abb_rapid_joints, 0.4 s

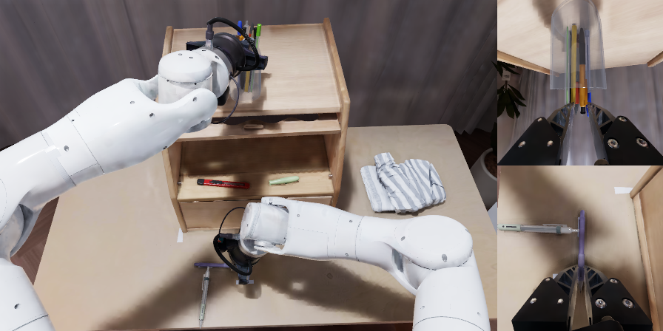R joints -18 -69 -14 -82 46 42 28, 399 54 13, 1 34 -94, 100 -2 0, 8. L joints -24 -58 13 -87 59 -16 -36, 661 23 499, 90 -30 -31, 31 95 0, 19. Camera 9 -3 983, 58 2 -81, 0 -100 -3
T_ROB_R: MoveAbsJ [-18.0,-69.4,-14.5,-81.8,45.9,42.3,28.0], vmax, fine, tool0;
T_ROB_R: g_MoveTo 8.2;
T_ROB_L: MoveAbsJ [-24.1,-58.0,13.4,-87.2,59.0,-15.8,-36.1], vmax, fine, tool0;
T_ROB_L: g_MoveTo 18.7;

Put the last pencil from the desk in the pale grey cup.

T_ROB_R: MoveAbsJ [-12.5,-65.9,-14.3,-89.0,45.6,46.0,29.8], vmax, fine, tool0;
T_ROB_R: g_MoveTo 0.0;
T_ROB_L: MoveAbsJ [-27.9,-54.5,11.6,-92.3,53.2,-20.6,-40.4], vmax, fine, tool0;
T_ROB_L: g_MoveTo 18.0;
